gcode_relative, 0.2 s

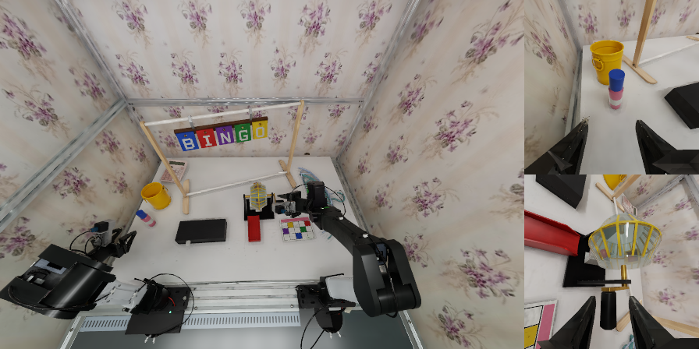R 338 -151 137, 49 71 -50, 69 4 73, 44. L 219 488 101, 89 -17 -42, -19 -98 -2, 63. Camera -56 -60 791, 64 -2 -77, -2 -100 1

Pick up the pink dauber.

T1 G91 G1 X0.0 Y0.0 Z0.0 A0.0 B0.0 C0.0 S44.9
T2 G91 G1 X3.5 Y-0.5 Z-4.8 A0.0 B0.0 C0.2 S63.8
